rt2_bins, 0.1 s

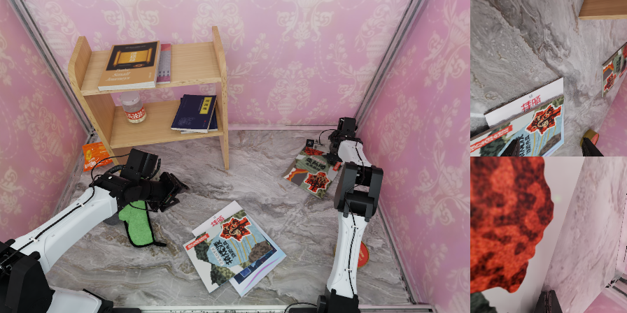R 621 -459 12, 60 -13 -79, 77 -19 61, 0. L 316 108 157, 37 -52 -77, 45 -63 64, 51. Camera -121 -53 877, 63 0 -78, 0 -100 0

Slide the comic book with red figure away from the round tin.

0 125 130 127 129 132 129 255 128 128 128 128 128 128 114
